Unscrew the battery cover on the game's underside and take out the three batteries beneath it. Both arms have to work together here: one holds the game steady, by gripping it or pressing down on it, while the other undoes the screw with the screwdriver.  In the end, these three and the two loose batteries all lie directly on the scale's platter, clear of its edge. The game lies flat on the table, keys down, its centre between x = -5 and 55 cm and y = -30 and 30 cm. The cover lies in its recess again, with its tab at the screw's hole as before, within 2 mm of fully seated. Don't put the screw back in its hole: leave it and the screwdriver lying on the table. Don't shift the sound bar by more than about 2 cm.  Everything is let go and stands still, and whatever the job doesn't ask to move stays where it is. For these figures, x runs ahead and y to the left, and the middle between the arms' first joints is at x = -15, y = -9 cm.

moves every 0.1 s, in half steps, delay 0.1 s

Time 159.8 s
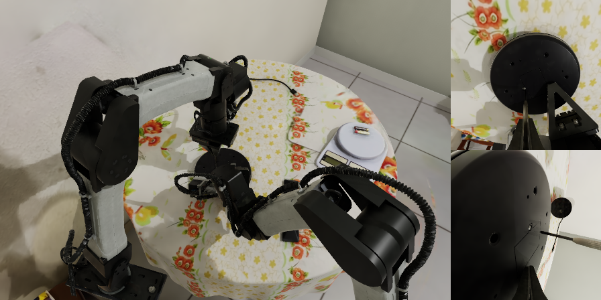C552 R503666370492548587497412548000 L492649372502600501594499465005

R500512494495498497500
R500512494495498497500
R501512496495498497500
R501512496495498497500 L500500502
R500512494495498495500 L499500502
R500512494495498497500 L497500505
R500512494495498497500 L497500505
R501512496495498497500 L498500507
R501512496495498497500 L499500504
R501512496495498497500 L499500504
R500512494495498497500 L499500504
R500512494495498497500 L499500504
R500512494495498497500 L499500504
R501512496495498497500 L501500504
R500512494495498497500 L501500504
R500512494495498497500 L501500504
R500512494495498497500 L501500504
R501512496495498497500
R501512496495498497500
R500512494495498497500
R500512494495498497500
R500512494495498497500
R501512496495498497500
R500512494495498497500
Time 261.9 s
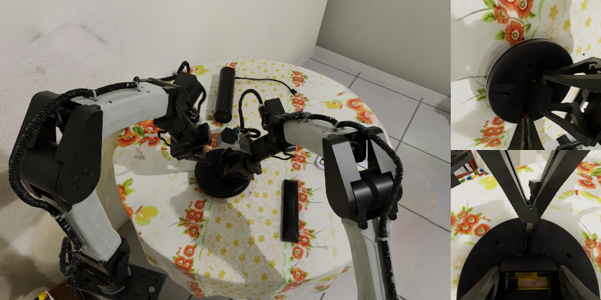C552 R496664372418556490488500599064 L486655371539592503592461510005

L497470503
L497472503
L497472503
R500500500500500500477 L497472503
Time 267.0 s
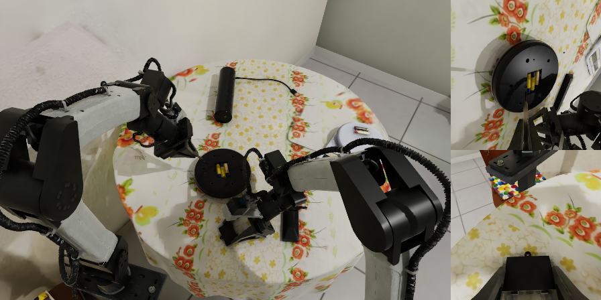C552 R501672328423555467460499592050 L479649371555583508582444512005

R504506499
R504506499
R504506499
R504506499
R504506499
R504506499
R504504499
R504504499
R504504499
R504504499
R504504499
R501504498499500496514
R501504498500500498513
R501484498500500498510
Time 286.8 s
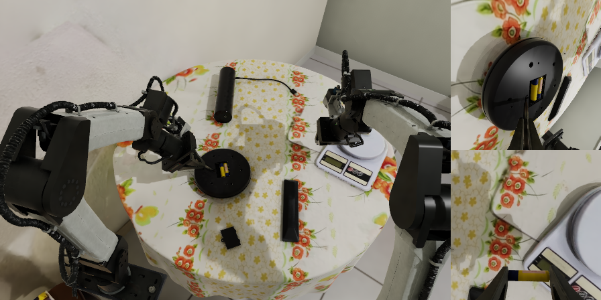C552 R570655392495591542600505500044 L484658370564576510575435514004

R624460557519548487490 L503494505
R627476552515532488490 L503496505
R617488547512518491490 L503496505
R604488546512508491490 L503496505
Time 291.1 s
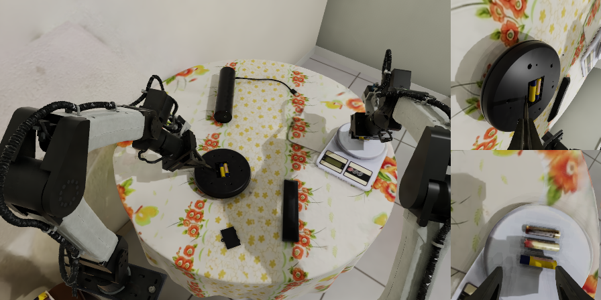C552 R595660401502589545600500497056 L484658370564576511575435513005

R382450466502424516500
R369456457502412518500
R361458449505404519500
R353454440508398525500
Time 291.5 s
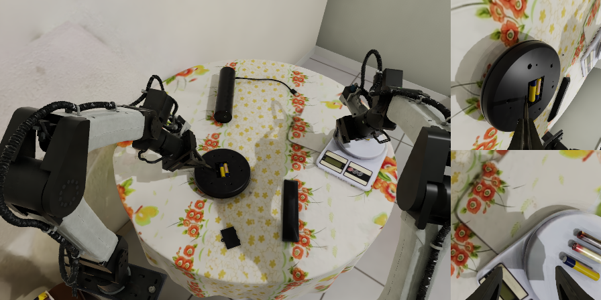C552 R581659398482589542595504532056 L484658370564576511575435513005

R347452435511394528500
R346448430517394533500
R347448425518394537500
R354450428520400540505
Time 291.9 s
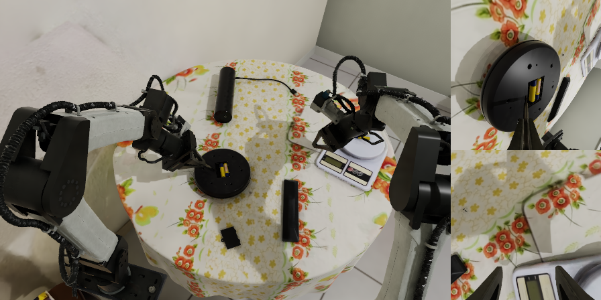C552 R562658392456585531568509573056 L484658370564576511575435513005

R359454431519406541505
R364458437517414543500
R367464441516420546500
R371470440512426547500
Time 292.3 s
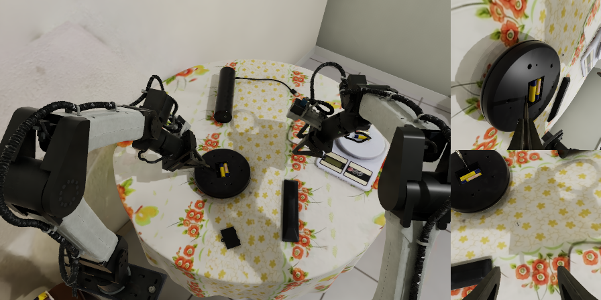C552 R544656385435575515528505596061 L484658370564576511575435513005

R376470441510432547500
R382478464508448539500
R388486483503464530500
R388486473498474525500
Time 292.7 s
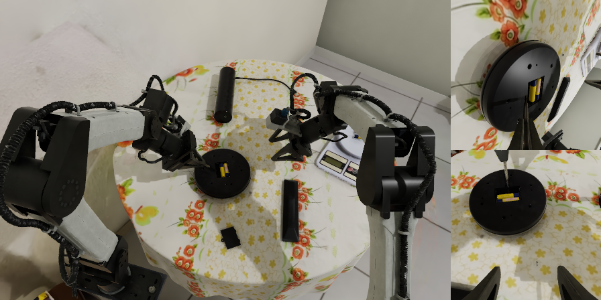C552 R525658382423564497493497600061 L484658370564576511575435513005

R384482457493480520500
R383476453492486518500
R385476455492494517500
R403476461491500515500
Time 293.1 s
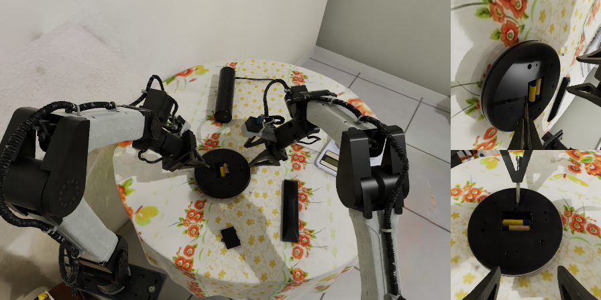C552 R511661377422562489483496598061 L484658370564576511575435513005

R419468467493502514500
R448460482498504515500
R468472489497504513500
R482472492497502511500
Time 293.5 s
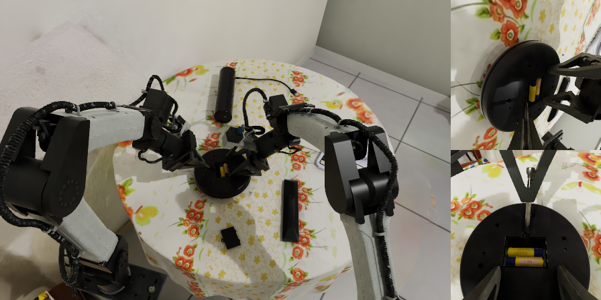C552 R500665373421559487483499599061 L484658370564576511575435513005

R487472491496502509500
R489472488496500507500
R490472486493500506500
R490472486493500504500
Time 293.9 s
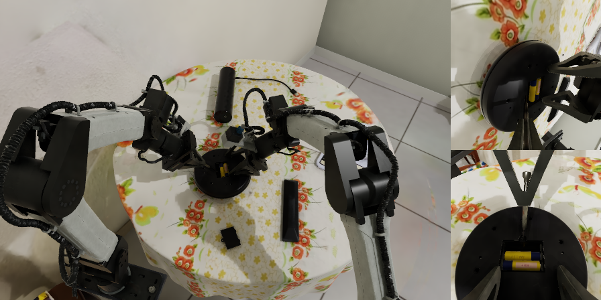C552 R500665374420558488483498599061 L484658370564576511575435513005

R490472486495500503500
R492472485495500503500
R493472489495500505500
R494472493
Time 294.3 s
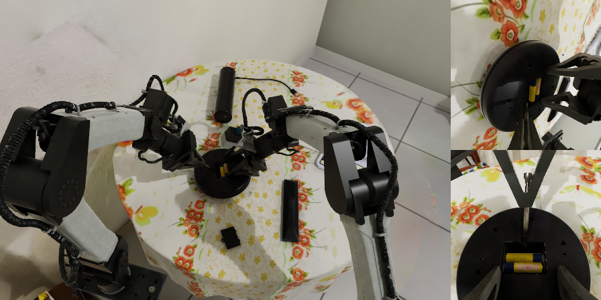C552 R499664373420558487484499599061 L484658370564576511575435513005

R497474495
R499482494
R499490494
R501500496
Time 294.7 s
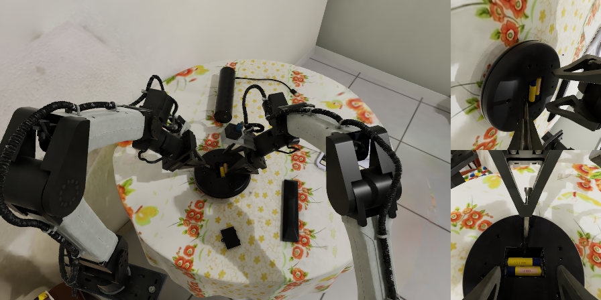C552 R499661373418556488484498599061 L484658370564576511575435513005

R501504496
R501504498
R502504500
R500504500
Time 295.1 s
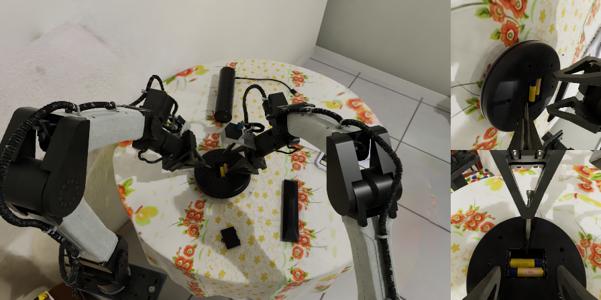C552 R499661372418556487484500599061 L484658370564576511575435513005

R500504502
R500504502
R500504502
R500504502
R500504502
R500504502
R500504502
R500504502
R494514500
R489524497 L502502500501502498495
R486532495 L504502499
R486542495 L506504500501502496495
R490544501 L506504500500502494495
R493546506 L506506500502502493495
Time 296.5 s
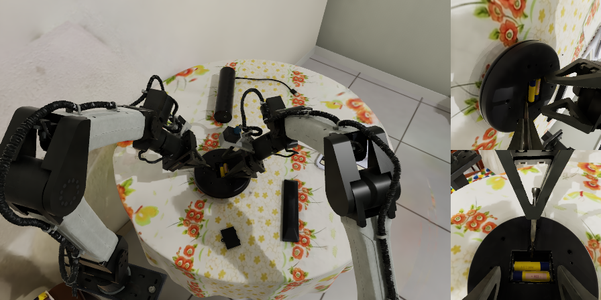C552 R498663371418556486483501599061 L484658370565575511574434513005

R497544505 L508506498502502493495
R497540503 L505506497502502493496
R498538500 L507510494
R498536500 L511510493
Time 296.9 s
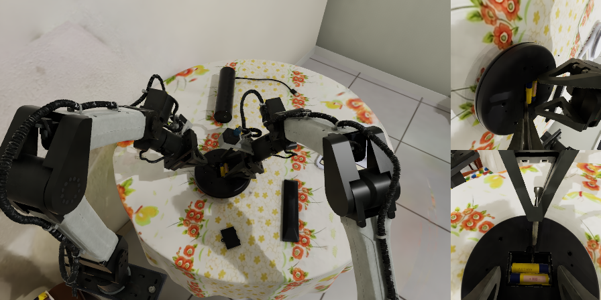C552 R497664371418556487483499599061 L485657371567573512573432511005

R498536500 L513510493
R498536500 L513510495
R498532499 L516510492
R500528500 L519510493
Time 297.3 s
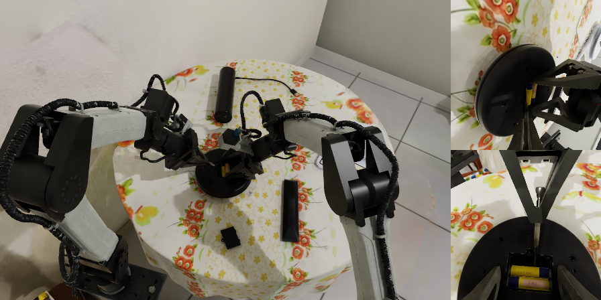C552 R497665371417554487484499599061 L486657372568573512572431512005

R502528500 L518510491497502505495
R503528497500500492500 L518508491495502512495
R506528499500500492500 L515506492496502509495
R506528499499500490500 L509502494498500507495
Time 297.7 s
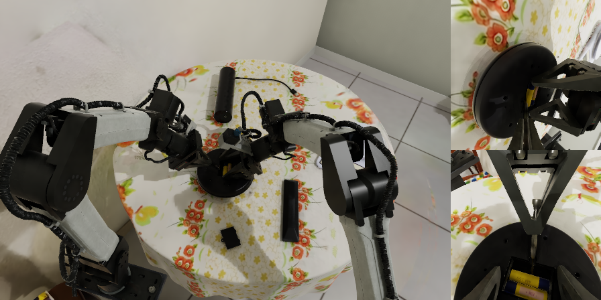C552 R496665371416553486484499599061 L488658372566574512573433511005

R507526496499500490500 L504502493
R508528498499500490500 L500502494
R503522497499500490500 L499502496
R501516496499500490500 L497502497
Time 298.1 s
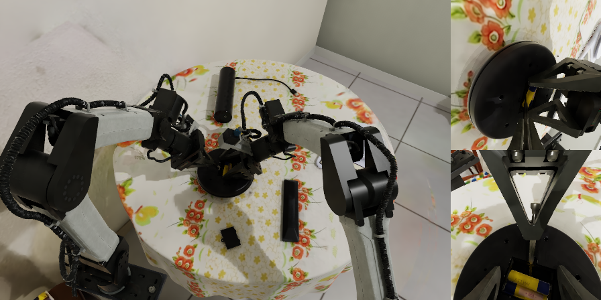C552 R496665371416552486484499599061 L489658372566575511574434511005

R501512496499500490500 L497502497
R501508496499500490500 L497502497
R501508496499500490475 L497502497
R501508498500500492475 L497502497
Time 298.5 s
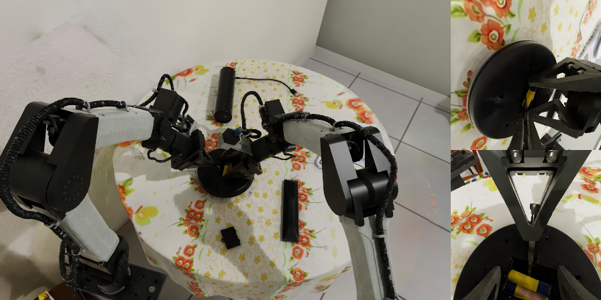C552 R496665371416552486484500599055 L489658372565575511574434512005

R504508499502500491487 L498502499
R507510494498500490500 L498502499
R507508494498500490500
R507508494498500490500
R505508495498500492500
R505506495498500492500
R505506495498500492500
R505506495498500492500
R505506495498500492500
R505506495498500492500
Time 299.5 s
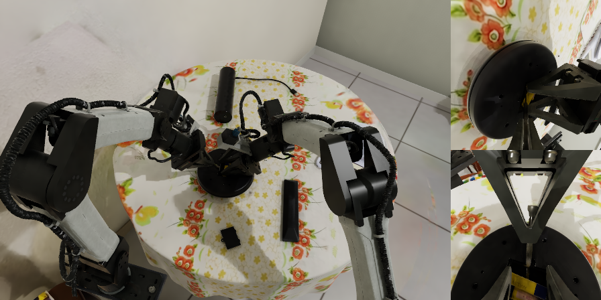C552 R495665372416553487484498599037 L489658371565575511574434512004

R505506495498500492500
R505506495498500492500
R505506495498500492500
R505506495498500492500
R505504495498500492511
R505500495498500492511
R507498494498500492518
R507494494496500493512
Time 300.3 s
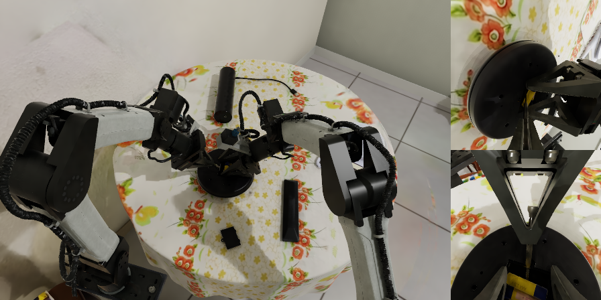C552 R495665372416553488484497599050 L489658371565575511575434512004

R511492493494508493510 L498502500498508500496
R514492490492516494500 L499502502498516500496
R518490489490524494500 L499502504500524502496
R518488491490532494500 L501502506500528500496
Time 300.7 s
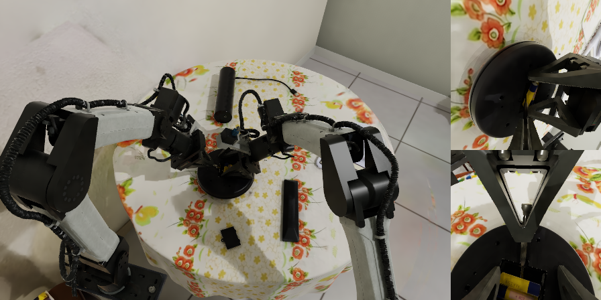C552 R496665372416554492488497599062 L489658371564577508576436508004

R520486497491536496500 L501502506500530498496
R521486501491538496500 L500502508500530498496
R517492504493532498500 L498502509499530496496
R514496505493526498500 L498502509499530496496
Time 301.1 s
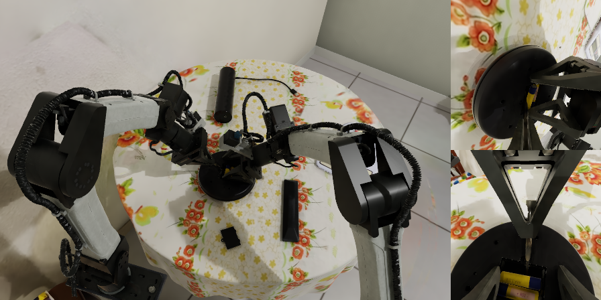C552 R497665371416554503502498600062 L490658372563578500578437497004

R511504503493518496500 L499502504499524494496
R511508503493514496500 L498502500497516495496
R511514501492512494500 L500502498496508493496
R513514501494510493500 L502502500494504493496
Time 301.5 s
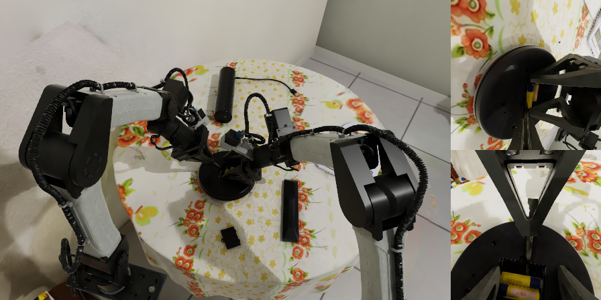C552 R497665372415553506506499600062 L490658373562578495577438490004

R513514501494510493500 L506502499494504493496
R514514499494508491500 L510504499494504493496
R514514499494508491500 L512504499494502493496
R514514499494508491500 L512504499494502493496
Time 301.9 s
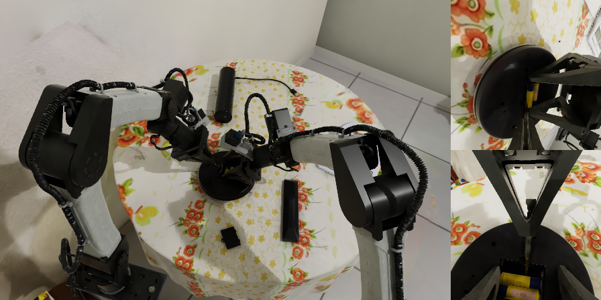C552 R497665372415552506507500600062 L490658373562578495577438490004

R514514499494508491500 L509504502494502493496
R515514500494508491500 L509504502494502493496
R513514501494508491500 L509504502494502493496
R514514499494508491500 L508504500495502495496
R512514499494508491500 L508504500497502495496
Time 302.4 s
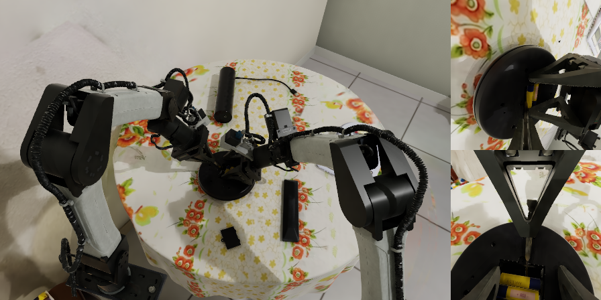C552 R497665372415552506507499600062 L490658373563578494577437491004

R514514499494508491500 L508502500497502495496
R514514499494508491500 L508502500
R514514499494508491500 L506502499
R514514499494508491500 L506502499
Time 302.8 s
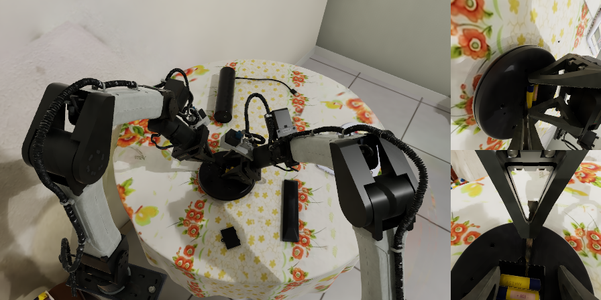C552 R497665372415552506507499600062 L490658373563577494577437491004

R514514499494508491500 L506502499
R510508499496506493500 L500502500
R506502500497504497500 L496500499
R504496499500502498500 L492498500
R500490500500500500500 L487496499
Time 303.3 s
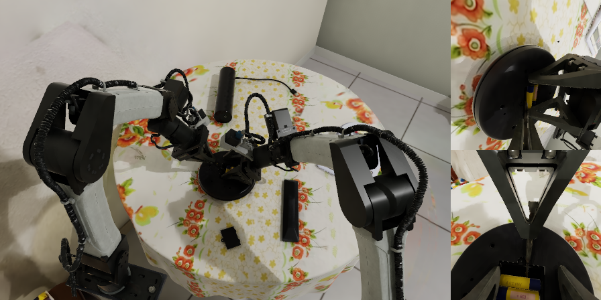C552 R497665372415552506507499600062 L490658373564577493576436491004

R503488495500506498500 L489496497500506498496
R508486490499512496500 L491496496500508498496
R512490483499520494500 L491496496498510499496
R517490479496528491500 L493496496498510500496
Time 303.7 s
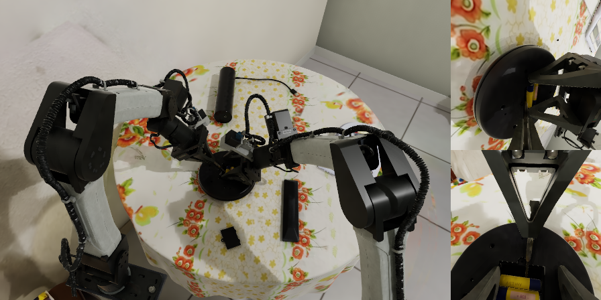C552 R497665372415552510509497600062 L490658373564576491575435489004

R516498483494522491500 L493496496498512500496
R514504488492516492500 L491496498500512500496
R512512491492508492500 L490496501502508501496
R514516488491506490500 L489496499
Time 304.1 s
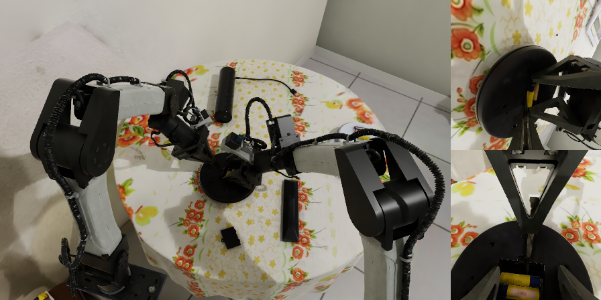C552 R498665371417554516517497599062 L490658373564576487574434485004

R515518488491506488500 L489496499
R517524487490506486500 L489496499
R522530488490506484500 L489496499
R524534488489506482500 L490496501
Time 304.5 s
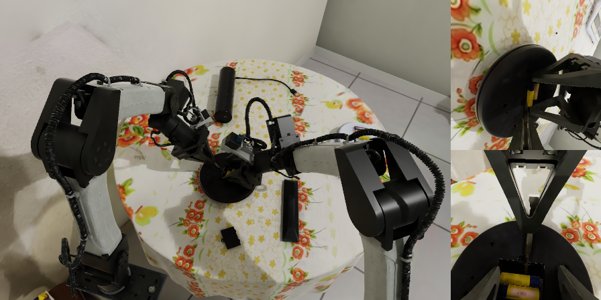C552 R498665371417554516517497599062 L490658373564575486574434484004

R524534488489506482500 L492496500
R523534486489506482500 L492496502
R521534486489506482500 L497496503
R524534488489506482500 L501496504
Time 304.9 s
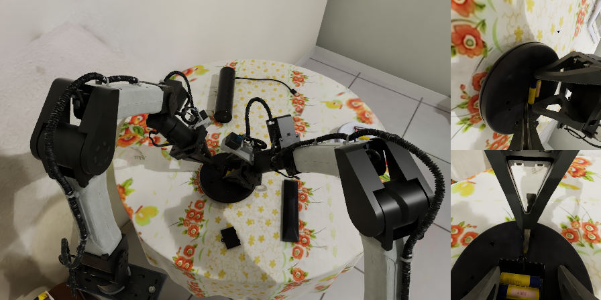C552 R498665371417554516517497599062 L489658372564576486574434485004

R523534486489506482500 L501496504
R524534488489506482500 L501496504
R523534486489506482500 L501496504
R523534486489506482500 L501496504
R522534488489506482500 L500496502
R523534486489506482500 L500496502
R523534486489506482500 L500496502
R523534486489506482500 L502496501
R521534486489506482500 L502498501
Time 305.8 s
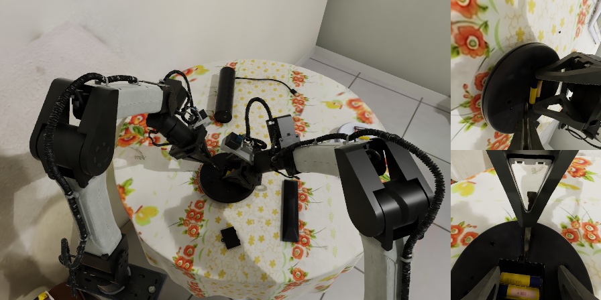C552 R498665371417554516517497599062 L488658373563576486575435485004

R523534486489506482500 L504498501
R523534486489506482500 L504498501
R524534488489506482500 L504498501
R523534486489506482500
R524534488489506482500
R524534488489506482500
R525542485489506482500 L502498501500502498496
R530550486489506482500 L502498501499504496496
R531560486489506482500 L502498501499506496496
R533568485489506482500 L504498501499510496496
R533566485489506482500 L506500500499510496496
R533566485489506482500 L506504500497510497496
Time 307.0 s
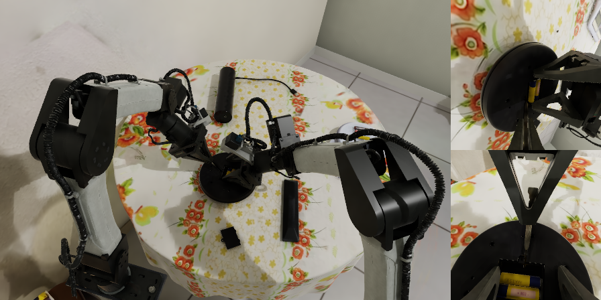C552 R498665371417554516517497599062 L488656373563577486574436481004

R533566485489506482500 L508510500497510495496
R533566485489506482500 L506514499495510495496
R533566485489506482500 L507520488491508496496
R533566485489506482500 L510520483487506499496
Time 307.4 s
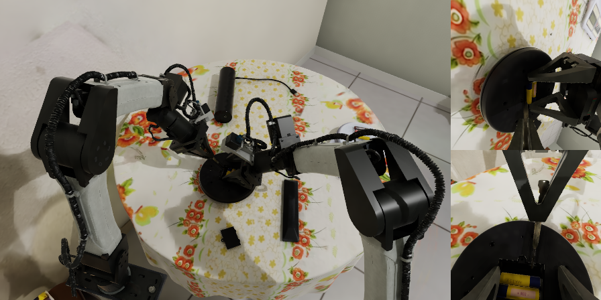C552 R498665371417554516517497599062 L489655375563576487573435476004

R533566485489506482500 L514518482487504499496
R533566485489506482500 L516518482487502499496
R533566485489506482500 L518518481487502499496
R533566485489506480500 L520518482487502499496
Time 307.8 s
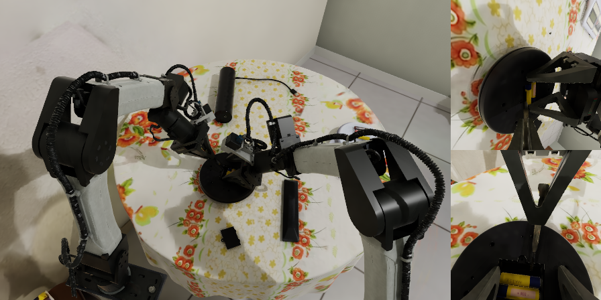C552 R498665371417553516516496599062 L490655374563576486572435475004

R533566485489506480500 L519518485487500499496
R533566485489506480500 L519518485487498499496
R533566485489506480500 L515520488489498499496
R533566485489506480500 L515520486489500499496
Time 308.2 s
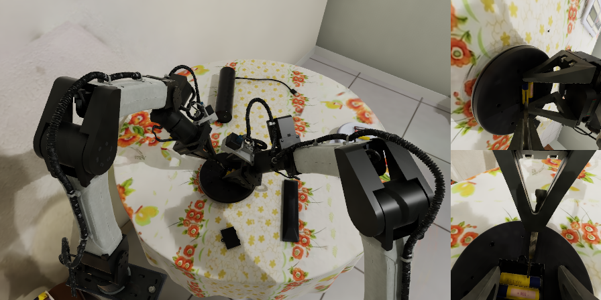C552 R498665371417553516516496599062 L491655373563576485572435476004

R533566485489506480500 L513520486489502499496
R533566485489506480500 L513520486489502499496
R533566485489506480500 L513520486489502499496
R533566485489506480500 L513520486489502499496
R533566485489506480500 L513518486491502498496
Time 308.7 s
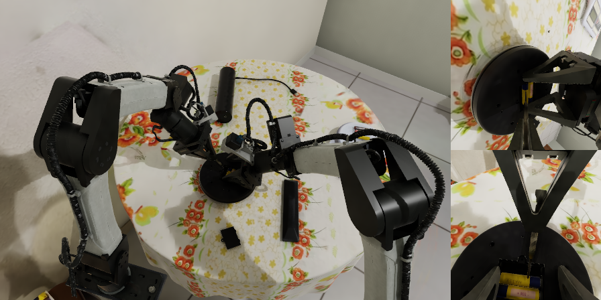C552 R498665371417553516516496599062 L492655373563576485572435477005

R533566485489506480500 L511520487491502498496
R533566485489506480500 L503520489492500500496
R533566485489506480500 L496514493492498500496
R533566485489506480500 L496514493492498500496
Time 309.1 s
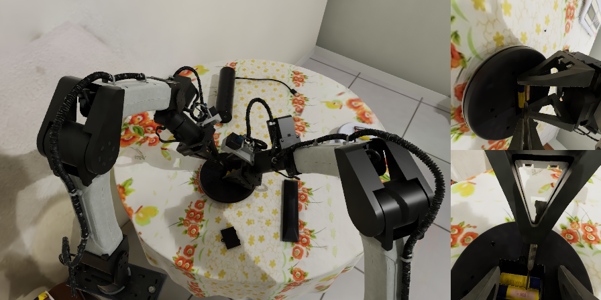C552 R498665371417553516516496599062 L494656373564575484571434476005

R526552489492504484500 L495506495494498501496
R518538491493504489500 L495498497498500500496
R511524495496502493500 L494490500
R506510499499500496500 L492482502500500500496
R502498500500500500500 L488478501500498508496
R498488500502498501500 L482476501501498514496
R498480500 L477476498502498522496
R500470500 L469478493502498531496
R500472502 L472480495503496526495
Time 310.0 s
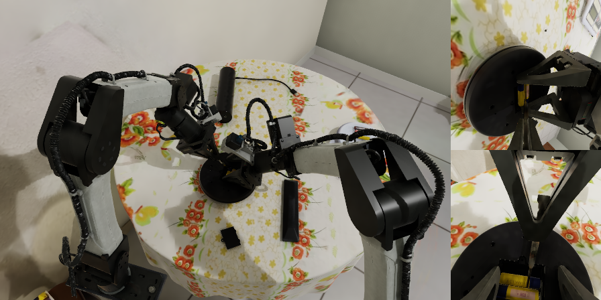C552 R498665371417553516516496599062 L493655373561578483574437476005

R501470504 L474482496502496518496
R503472497500506500500 L477482498503496512495
R508474492498512499500 L477482498503496512496
R511474487497516497500 L477482498503496512495
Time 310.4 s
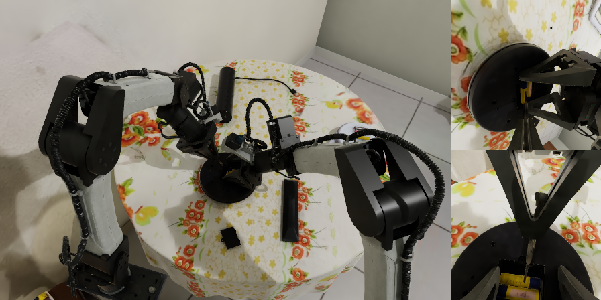C552 R498665371417554517518497598062 L493655372557580483577441476005

R514476482495518497500 L477482498503498512496
R513480484495516497500 L481482499504498507495
R509486487496512499500 L490484502
R508492490496508501500 L497488503
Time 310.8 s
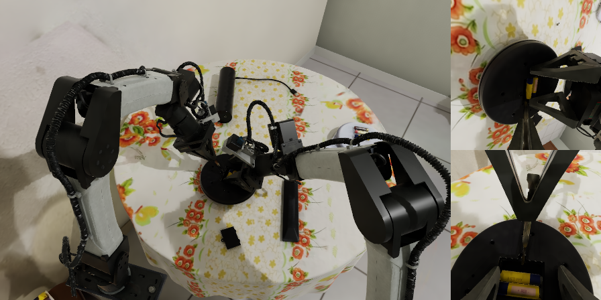C552 R500665369420556522525497597062 L490653371553584484580445476005

R506498490496506501500 L501494504
R509508487493506498500 L501498504
R515520484491506496500
R515520484491506496500
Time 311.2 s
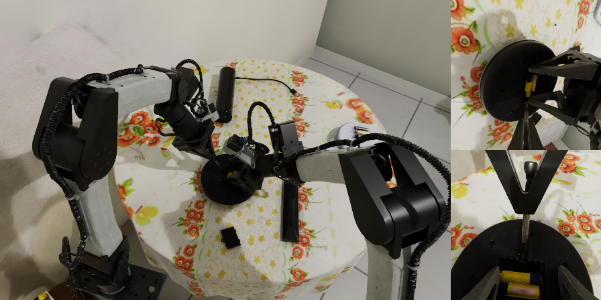C552 R500665369419554524526497596062 L490652372552584484580445476005

R518528483490506492500
R520534482487506491500
R522540482487506489500
R522540480487506489500
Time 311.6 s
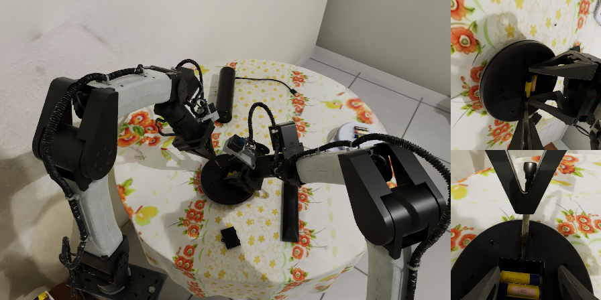C552 R500665369419554524527497596062 L490652372552584484580445476005

R526546479485508489500
R528550479484508487500
R530556478482510486500
R531562478482510484500
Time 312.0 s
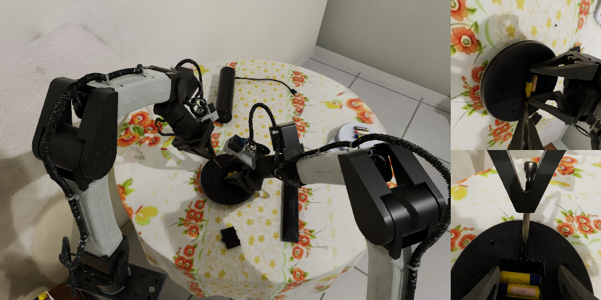C552 R500665369419553525527497596062 L490652372553584484580445476005

R531562478482510484500
R531562478482508484500
R531562478481508482500
R531562478481508482500
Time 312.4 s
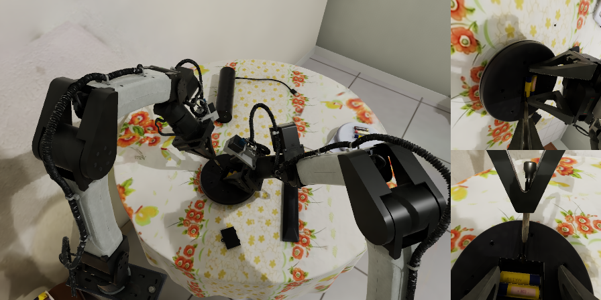C552 R500665369418552525528497596062 L490652372553583484580445476005

R531562478481508482500
R531560478481508482500
R531562478481508482500
R531562478481508482500
R531560478481508482500 L502506500500508500495
R531562478479508483500 L506510499500516500495
R531562478481508482500 L506516499500516502496
R531560478481508482500 L504522493497514503496
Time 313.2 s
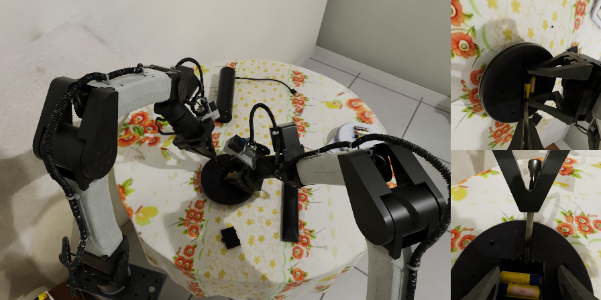C552 R500665369418552525528497596062 L491652373553583485579444473005

R531562478481508482500 L502528485495510503496
R531560478481508482500 L502528485493506504496
R525546483484506487500 L505530486493506504496
R518532489489504490500 L505536486493504504496
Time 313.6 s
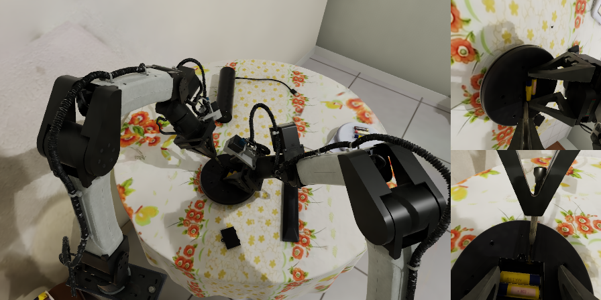C552 R500665369418552525528497596062 L491653373553583484578445470005

R509516494495502495500 L503538487495504503496
R502502500500500500500 L500538485495504503496
R500492502 L500534484493504504496
R500484500500500500500 L500530484493504504496
